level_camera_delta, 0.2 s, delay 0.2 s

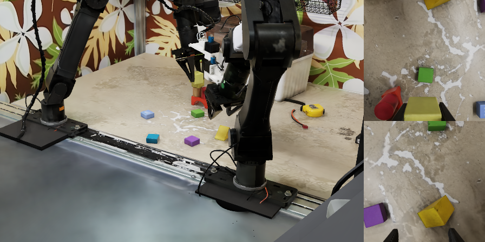R 101 516 1237, -21 87 44, 90 0 44, 53. L 44 475 1413, 19 94 -28, -82 0 -57, 29. Camera 592, 0 40 92, 100 0 0

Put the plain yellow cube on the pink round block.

R456512473500474501501 L534499546500465500489
